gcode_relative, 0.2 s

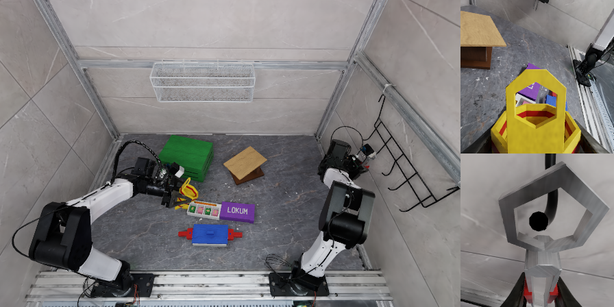R 374 -599 195, 18 -94 -27, -98 -19 1, 24. L 273 93 163, 0 -94 -34, -93 -13 35, 67. Camera -138 -54 877, 65 -1 -76, -1 -100 1

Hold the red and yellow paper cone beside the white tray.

T1 G91 G1 X0.0 Y0.0 Z0.0 A0.0 B0.0 C0.0 S60.2
T2 G91 G1 X0.0 Y0.0 Z0.0 A0.0 B0.0 C0.0 S60.4
